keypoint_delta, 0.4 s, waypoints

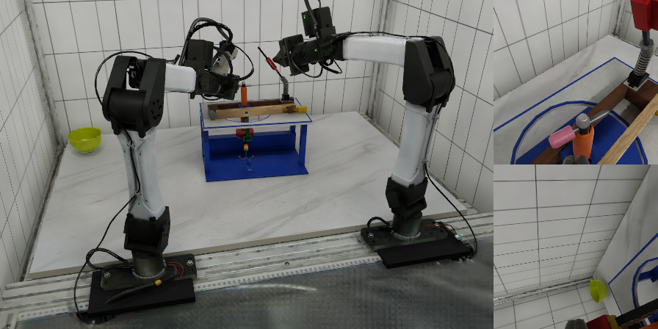R 85 359 1256, -59 35 73, 23 94 -26, 0. L -32 420 1194, 51 35 79, 84 -1 -54, 0. Camera 685, 0 49 87, 100 0 0

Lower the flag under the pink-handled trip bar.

R468526495505500504505500503 L504501506502498500502498500
